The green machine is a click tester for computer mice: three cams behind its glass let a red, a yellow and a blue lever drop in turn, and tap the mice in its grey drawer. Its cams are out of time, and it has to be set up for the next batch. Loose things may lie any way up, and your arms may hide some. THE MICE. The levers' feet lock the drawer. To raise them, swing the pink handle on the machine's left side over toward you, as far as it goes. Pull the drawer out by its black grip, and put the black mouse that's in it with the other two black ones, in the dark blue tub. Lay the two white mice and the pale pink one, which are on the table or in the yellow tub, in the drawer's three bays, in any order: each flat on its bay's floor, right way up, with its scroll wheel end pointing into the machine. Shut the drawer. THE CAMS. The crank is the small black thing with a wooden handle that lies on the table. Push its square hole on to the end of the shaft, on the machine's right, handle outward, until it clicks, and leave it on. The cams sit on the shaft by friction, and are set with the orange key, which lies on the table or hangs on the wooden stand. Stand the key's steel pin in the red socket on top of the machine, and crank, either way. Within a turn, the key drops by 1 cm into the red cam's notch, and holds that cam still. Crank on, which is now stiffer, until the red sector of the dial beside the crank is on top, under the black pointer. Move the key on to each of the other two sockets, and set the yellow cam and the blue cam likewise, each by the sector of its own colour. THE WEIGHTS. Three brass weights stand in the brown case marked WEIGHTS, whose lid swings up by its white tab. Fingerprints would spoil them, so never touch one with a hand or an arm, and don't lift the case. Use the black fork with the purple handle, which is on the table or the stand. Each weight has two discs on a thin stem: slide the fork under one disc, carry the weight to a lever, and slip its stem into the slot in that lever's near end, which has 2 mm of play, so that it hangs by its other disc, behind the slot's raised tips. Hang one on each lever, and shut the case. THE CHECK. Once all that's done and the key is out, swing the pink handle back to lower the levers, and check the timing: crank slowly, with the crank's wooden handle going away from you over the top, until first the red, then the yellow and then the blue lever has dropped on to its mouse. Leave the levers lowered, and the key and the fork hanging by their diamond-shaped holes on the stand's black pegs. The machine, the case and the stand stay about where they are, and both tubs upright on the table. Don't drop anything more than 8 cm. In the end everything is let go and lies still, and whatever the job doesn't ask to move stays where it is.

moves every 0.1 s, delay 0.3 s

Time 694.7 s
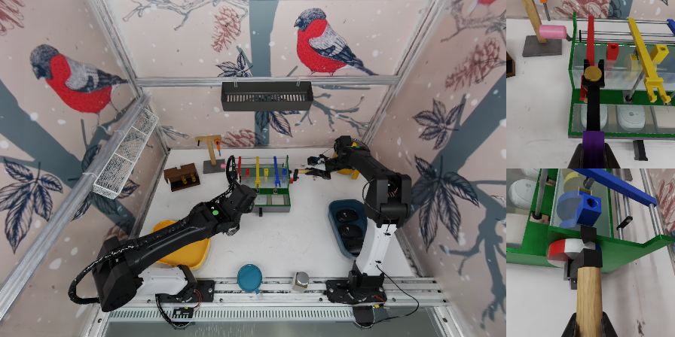C550 R560683398426564522498466594018 L485669357500557582600497502016

L497511497
L497511497
L497511497
L497510497
L498507498
L498504498
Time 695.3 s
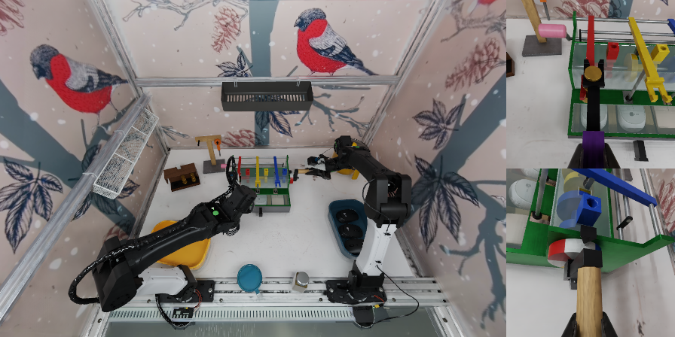C550 R560683398426564522498466594018 L485670357500557582600498502016

L498504498
L498504498
L497504498
L498504498
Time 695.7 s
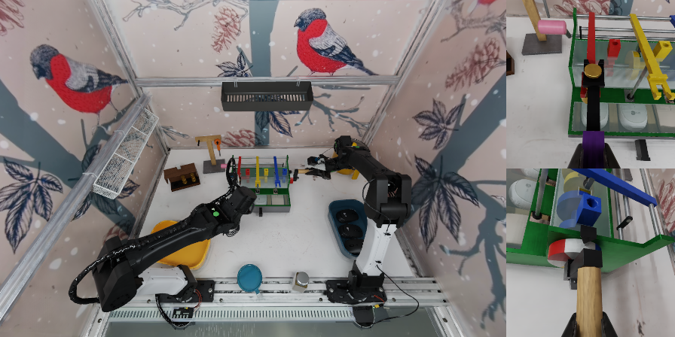C550 R560683398426564522498466594018 L485670357500557582600498502016

L498504498
L498504498
L498504498
L498504498
L498504498
L498504498
L498504498
L498503498
L498502498
L498502499
L499502499
L499501499
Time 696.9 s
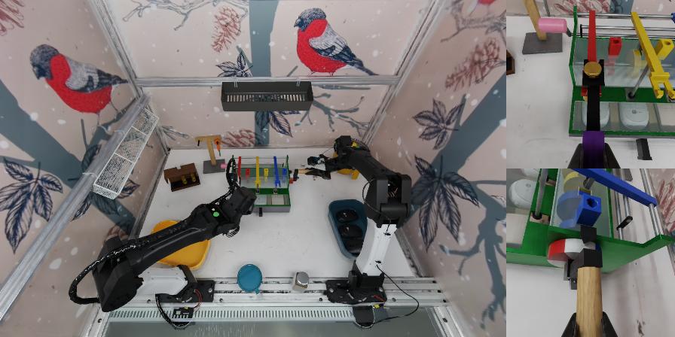C550 R560683398426564522498466594018 L485671356499558582600498502016

L499501499
L499501499
L499501499
L498501492
L498501486
L498499475
L497494468
L487492463502496499490
L475494462501493499490
L451503485501488500490
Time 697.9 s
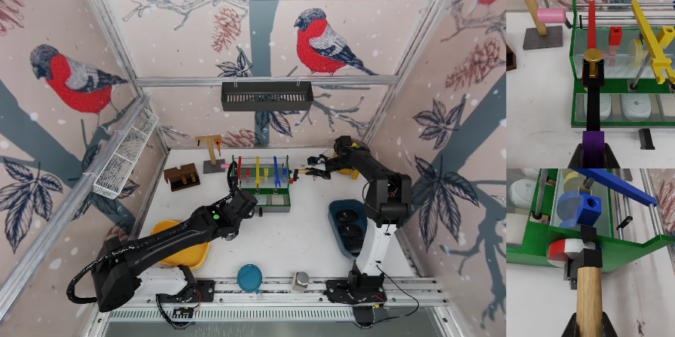C550 R560683398426564522498466594018 L485672351500559581600501499016

L435511508500486501490
L427517525500484502490
L435517530499489501490
L448516531500495500490
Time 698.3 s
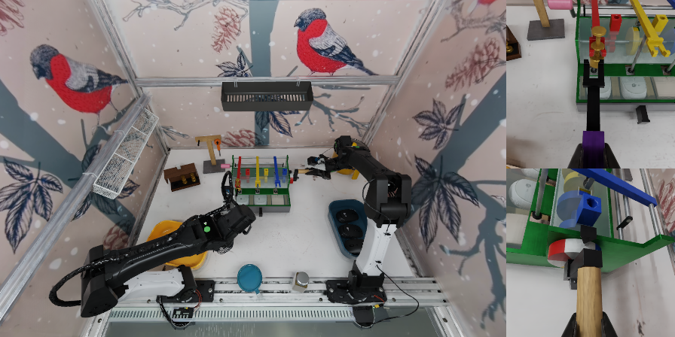C550 R560683398426564522498466594018 L475673344495559580600499507016

L453516533501498499490
L459517534502500498490
L462517535504500498490
L464520537504501498490
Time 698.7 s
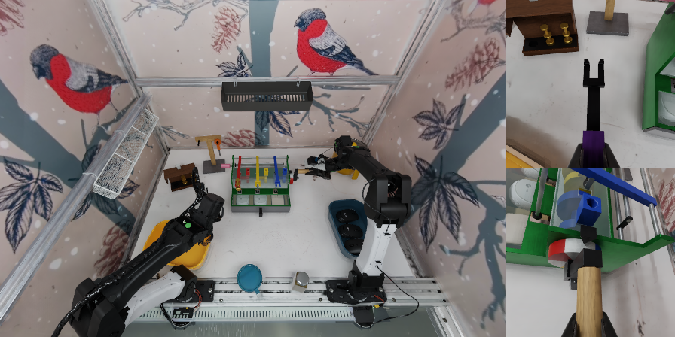C550 R560683398426564522498466594018 L449682352477563574596503527016

L465521537505501498490
L467519539507501498490
L469516541509501499490
L479511543510503500490
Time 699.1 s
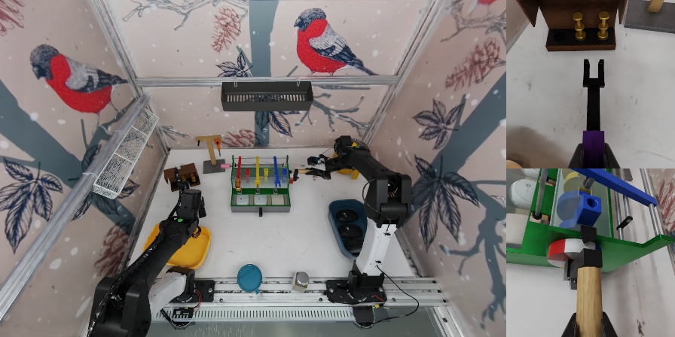C550 R560683398426564522498466594018 L432693359471567568593504535016

L487506544511504500490
L494496543511504500490
L495487543511503500490
L496478537512502500490
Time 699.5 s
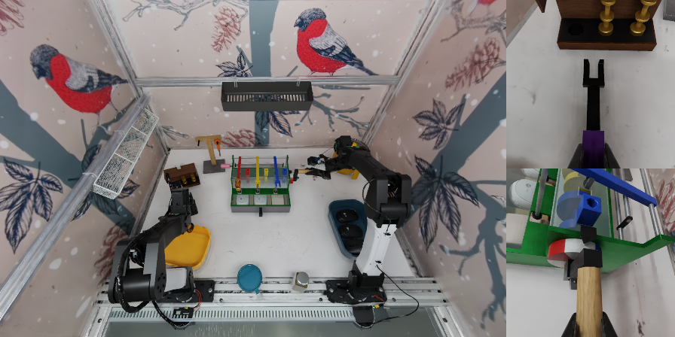C550 R560683398426564522498466594018 L422705366470569566593504537016

L498477528511502500490
L499481517509501500490
L500485513507501500490
L500486512506501500490
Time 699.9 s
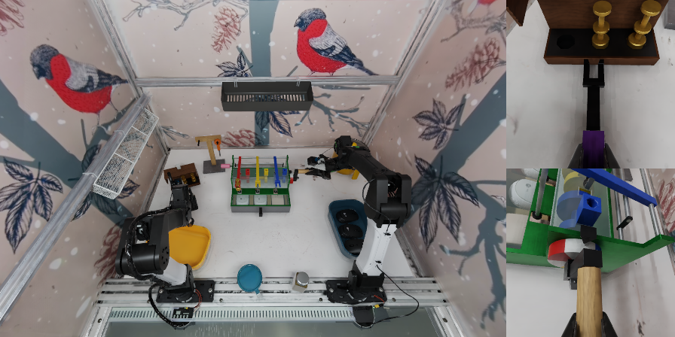C550 R560683398426564522498466594018 L421705374471566569593503536016

L500487512506501500490
L500487512506501500490
L500487512506501500490
L500487512506501500490
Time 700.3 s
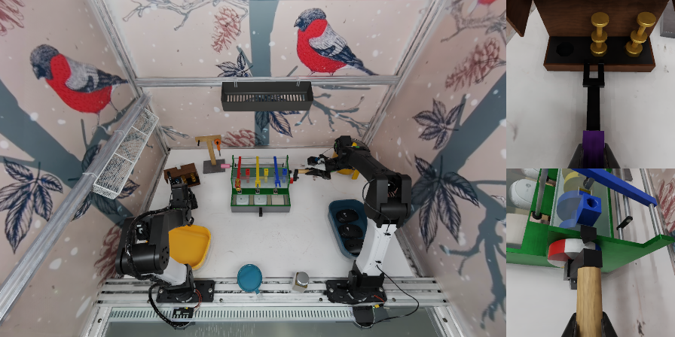C550 R560683398426564522498466594018 L421705374471565570593503536016

L500487511506501500490
L500488511505501500490
L500488511505501500490
L500488511505501500490
L500488511505501500490
L500488511505501499490
L500489510505500499490
L500492507504500500490
L500495505
L500495504
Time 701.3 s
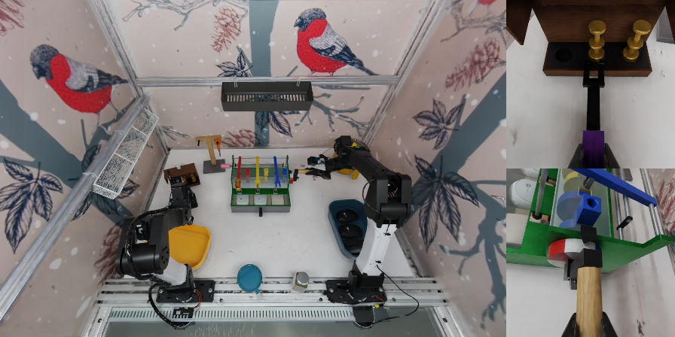C550 R560683398426564522498466594018 L421703376472564572594502535016

L500496504
L500496504
L500496504
L500496504
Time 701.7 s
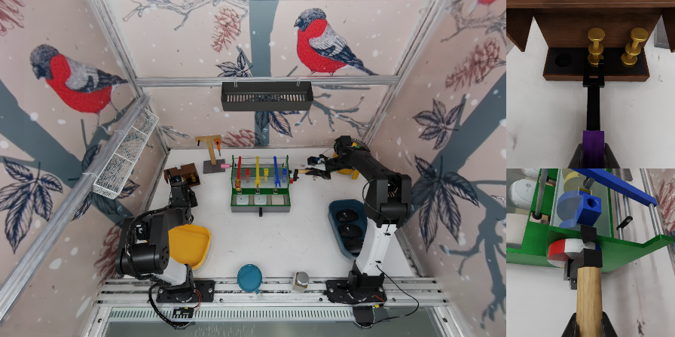C550 R560683398426564522498466594018 L421703376472563572594502535016

L500496504
L500496504
L500496503
L500497503
L500498502
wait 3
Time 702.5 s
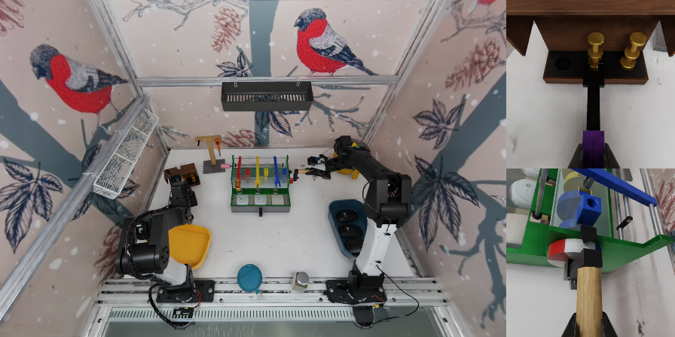C550 R560683398426564522498466594018 L421702378472562573594502535016

hold
L499500506
L498500511
L496500514
L496500514
L496500509
L497500507
L497500506
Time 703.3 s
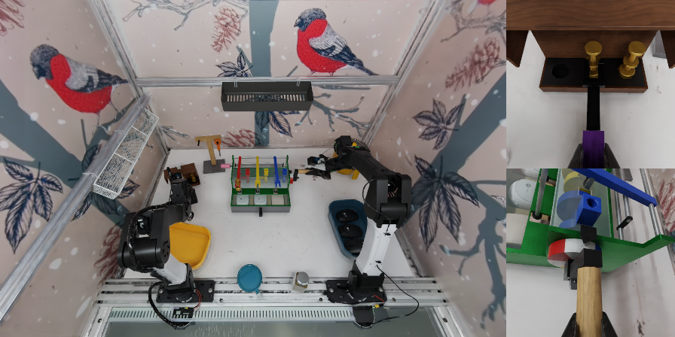C550 R560683398426564522498466594018 L420702381472562573594501535016

L497500507
L497500507
L497501507
L496501506
